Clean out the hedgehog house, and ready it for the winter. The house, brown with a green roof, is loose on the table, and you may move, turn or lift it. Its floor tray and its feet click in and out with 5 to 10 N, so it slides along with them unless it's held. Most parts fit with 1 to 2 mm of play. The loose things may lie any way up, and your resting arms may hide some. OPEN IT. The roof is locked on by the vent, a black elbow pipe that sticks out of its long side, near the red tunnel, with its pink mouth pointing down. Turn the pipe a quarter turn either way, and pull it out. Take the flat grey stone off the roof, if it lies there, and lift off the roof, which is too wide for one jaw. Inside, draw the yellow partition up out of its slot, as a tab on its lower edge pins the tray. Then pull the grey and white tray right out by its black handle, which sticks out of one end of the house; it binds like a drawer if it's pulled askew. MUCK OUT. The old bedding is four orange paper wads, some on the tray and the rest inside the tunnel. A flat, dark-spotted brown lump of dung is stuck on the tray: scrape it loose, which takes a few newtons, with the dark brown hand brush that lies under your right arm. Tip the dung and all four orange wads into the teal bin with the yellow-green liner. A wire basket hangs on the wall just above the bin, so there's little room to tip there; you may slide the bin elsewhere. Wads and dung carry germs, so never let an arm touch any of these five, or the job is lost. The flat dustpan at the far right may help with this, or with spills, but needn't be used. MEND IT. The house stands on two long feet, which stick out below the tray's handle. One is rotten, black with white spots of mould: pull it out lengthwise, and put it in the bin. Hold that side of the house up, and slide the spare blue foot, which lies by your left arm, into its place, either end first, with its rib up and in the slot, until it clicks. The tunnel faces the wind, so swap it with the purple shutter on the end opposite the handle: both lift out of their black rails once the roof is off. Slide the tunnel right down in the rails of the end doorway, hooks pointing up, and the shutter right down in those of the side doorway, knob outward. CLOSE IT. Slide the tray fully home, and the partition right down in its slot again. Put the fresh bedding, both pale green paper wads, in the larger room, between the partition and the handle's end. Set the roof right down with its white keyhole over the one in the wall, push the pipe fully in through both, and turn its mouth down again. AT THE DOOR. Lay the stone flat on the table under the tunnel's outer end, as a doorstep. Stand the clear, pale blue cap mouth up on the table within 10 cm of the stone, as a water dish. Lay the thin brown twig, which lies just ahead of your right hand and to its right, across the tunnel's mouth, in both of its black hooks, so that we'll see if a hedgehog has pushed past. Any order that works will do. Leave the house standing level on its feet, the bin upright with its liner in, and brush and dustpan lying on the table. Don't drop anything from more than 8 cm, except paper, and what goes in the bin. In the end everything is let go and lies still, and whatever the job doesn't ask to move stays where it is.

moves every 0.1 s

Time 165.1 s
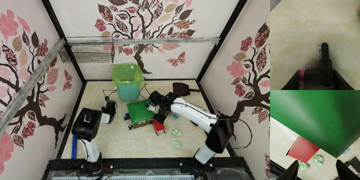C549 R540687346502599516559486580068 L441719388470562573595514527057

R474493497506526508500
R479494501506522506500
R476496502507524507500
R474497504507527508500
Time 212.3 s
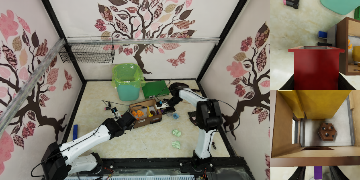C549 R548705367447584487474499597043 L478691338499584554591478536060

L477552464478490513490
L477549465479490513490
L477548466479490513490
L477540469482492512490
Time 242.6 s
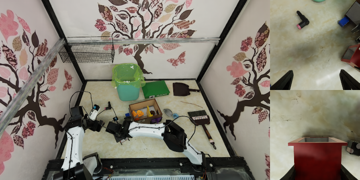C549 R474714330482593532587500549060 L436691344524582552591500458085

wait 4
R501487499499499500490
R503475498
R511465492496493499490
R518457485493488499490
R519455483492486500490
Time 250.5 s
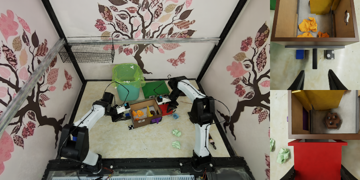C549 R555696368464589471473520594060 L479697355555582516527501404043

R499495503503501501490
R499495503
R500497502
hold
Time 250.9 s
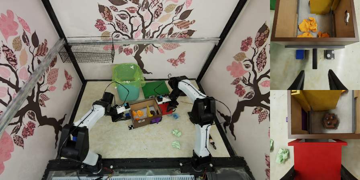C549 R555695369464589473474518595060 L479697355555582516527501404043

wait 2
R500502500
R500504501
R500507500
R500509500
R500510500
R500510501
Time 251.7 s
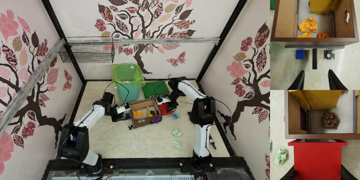C549 R555697369463589474474517595060 L479697355555582516527501404043

R500508501
R501506500
R500505502
R500505504
R499505505
R498505507
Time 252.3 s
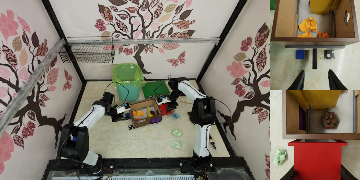C549 R554697369463589474474517595060 L479697355555582516527501404043

R498505507
R499506506
R500508503
R500509503
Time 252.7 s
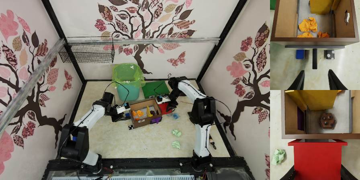C549 R554696370463590476474515595060 L479697355555582516527501404043

R500509503
R500509503
R500509501
R501508500
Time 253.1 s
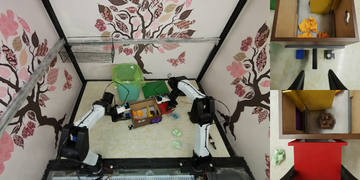C549 R554697371462589475474515595060 L479697355555582516527501404043

R501508499
R501507499
R501507499
R501507499
R502505498
R503503496
R503501494
R504498492
R505500491
R505501491
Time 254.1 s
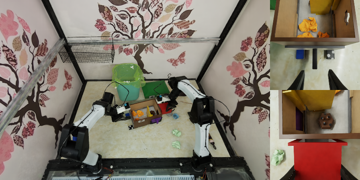C549 R554697371462589475474516595060 L479697355555582516527501404043

R505504491
R505507491
R505506491499499497490
R504506492499499496490
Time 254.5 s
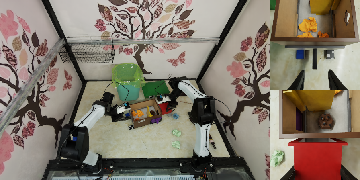C549 R554697371460588476475515596060 L479697355555582516527501404043

R504506492499499496490
R504506494498499496490
R503506496499499496490
R502506498498499496490
R502506500498499496490
R502506500499499496490
R502506500499499496490
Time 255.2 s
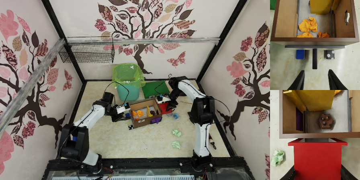C549 R554697371460588474475516595060 L479697355555582516527501404043

R502506500500499496490
R502506500500499496490
R502506500500499496490
R502506500500499496490
R502506500500499496490
R502506500500499496490
R501503500500499496490
R501500499500499496490
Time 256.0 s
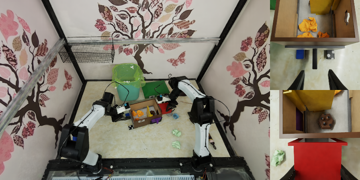C549 R554697371461588474475517595060 L479697355555582516527501404043

R501497499500499496490
R500494499499499497490
R501493497
R501493494
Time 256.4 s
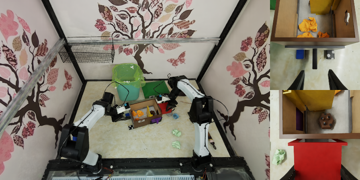C549 R554697371462589473474518595060 L479697355555582516527501404043

R502493491
R503493488
R503493488
R503493488
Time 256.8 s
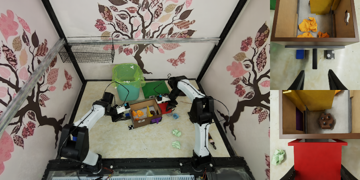C549 R554697371462589474474517595060 L479697355555582516527501404043

R503493489
R503493489
R503495489
R503497489
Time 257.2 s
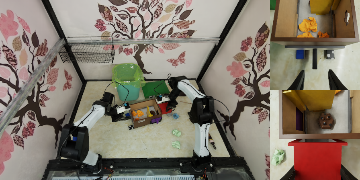C549 R554697371462589475474516595060 L479697355555582516527501404043

R503499489
R503501489
R503503490
R503505490497500498490
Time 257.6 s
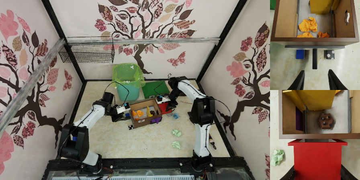C549 R554697371462589476474515595060 L479697355555582516527501404043

R503505490497500498490
R503505490497500498490
R503505490496500498490
R503505490496500498490
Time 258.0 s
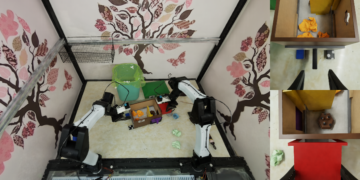C549 R554697371462589477474514596060 L479697355555582516527501404043

R503505490496500498490
R503505490496500498490
R503505490495500498490
R503505490495500498490
R502501492495500498490
R502497494495500498490
R501493496495500498490
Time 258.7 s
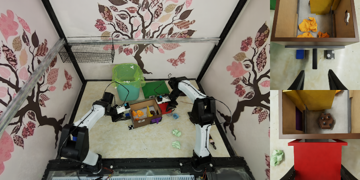C549 R554697371462589476474514596060 L479697355555582516527501404043

R501489498496500498490
R502490494497500498490
R503491491
R503492490
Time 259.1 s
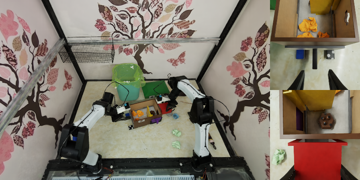C549 R554697371463589474474517595060 L479697355555582516527501404043

R503492490
R503491491
R503491491
R503491491
R502491491
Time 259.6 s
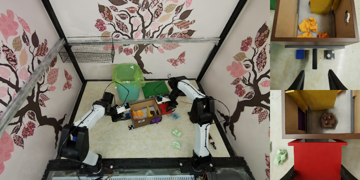C549 R554697369463589472475519595060 L479697355555582516527501404043

R502492494
R500493500
R500495502
R499498503
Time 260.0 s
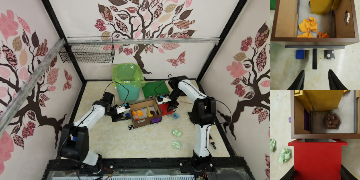C549 R555694368464589472474519595060 L479697355555582516527501404043

R499500504
R499500504
R499500504
R499500504
R499500504
R499500503
R499500503
R499500503
R499500503
R499500503
R499500502
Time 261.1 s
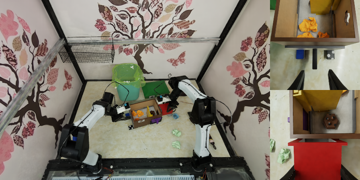C549 R555694368464589473474518595060 L479697355555582516527501404043

hold
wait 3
R500504500
R500506500
R500509500
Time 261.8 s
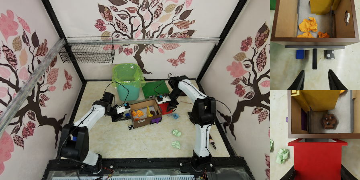C549 R554694369463589474474517595060 L479697355555582516527501404043

R500511498
R501513497
R501515495497500500490
R501512496
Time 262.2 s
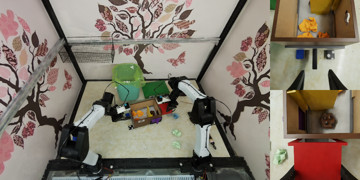C549 R554696370463590475474516595060 L479697355555582516527501404043

R501510495
R501508495
R501508495497500500490
R501508494497500500490
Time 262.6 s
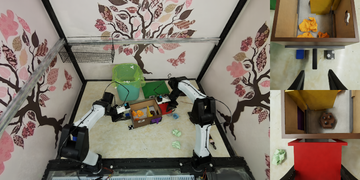C549 R554697370463590476474515595060 L479697355555582516527501404043

R501508494497500500490
R501506495497500500490
R500503498
hold
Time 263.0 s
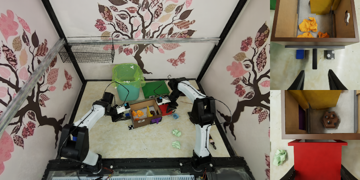C549 R555698369463589474474517595060 L479697355555582516527501404043

hold
R499502502
R498502504
R497502506
R497502508
R497500507
R498498505
